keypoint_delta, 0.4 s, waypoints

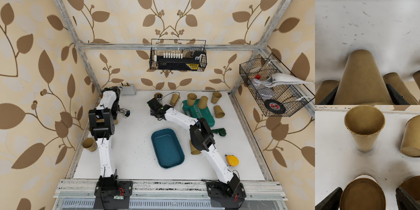R 14 815 615, 3 71 70, 100 -3 -2, 82. L -325 817 546, -30 95 -10, -1 -11 -99, 67. Camera 883, 0 78 63, 100 0 0

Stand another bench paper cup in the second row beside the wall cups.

R496513503527498499461503502 L503508499496498485499502517
